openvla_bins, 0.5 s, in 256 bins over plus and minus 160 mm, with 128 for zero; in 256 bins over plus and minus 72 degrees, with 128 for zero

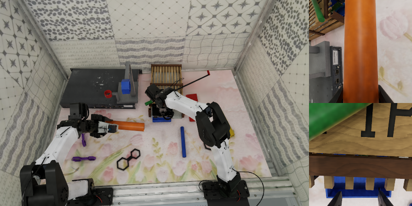R 42 63 1013, 2 34 94, 100 -3 -1, 49. L -218 106 910, 56 4 83, -8 100 1, 42. Camera 928, -2 -57 -82

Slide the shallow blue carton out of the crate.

128 128 128 128 128 128 140 128 128 128 128 128 128 0
